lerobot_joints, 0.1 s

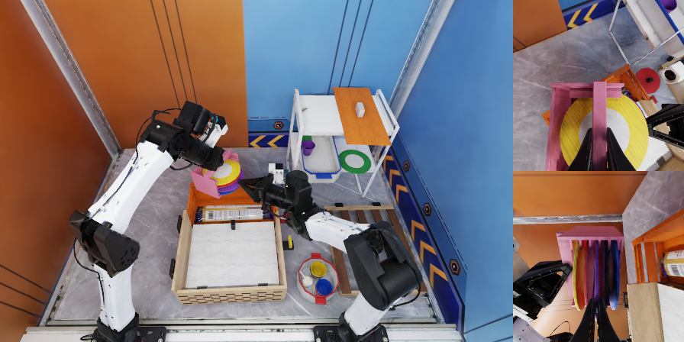R joints 27 94 50 40 -35 90, 373 -9 243, 48 87 -8, -6 -5 -100, 3. L joints -28 114 129 -71 6 -2, 416 63 291, 44 -34 -83, -49 -87 10, 14. Camera -140 -52 891, 65 0 -76, -1 -100 -1
{"right_j1.pos": 26.9, "right_j2.pos": 94.3, "right_j3.pos": 49.6, "right_j4.pos": 39.8, "right_j5.pos": -34.6, "right_j6.pos": 89.7, "right_grip.pos": 3, "left_j1.pos": -28.3, "left_j2.pos": 114.3, "left_j3.pos": 129.0, "left_j4.pos": -71.3, "left_j5.pos": 6.3, "left_j6.pos": -1.6, "left_grip.pos": 14}

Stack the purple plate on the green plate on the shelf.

{"right_j1.pos": 25.8, "right_j2.pos": 91.9, "right_j3.pos": 46.7, "right_j4.pos": 39.9, "right_j5.pos": -34.9, "right_j6.pos": 90.0, "right_grip.pos": 0, "left_j1.pos": -28.3, "left_j2.pos": 114.3, "left_j3.pos": 129.0, "left_j4.pos": -71.4, "left_j5.pos": 6.3, "left_j6.pos": -1.6, "left_grip.pos": 0}
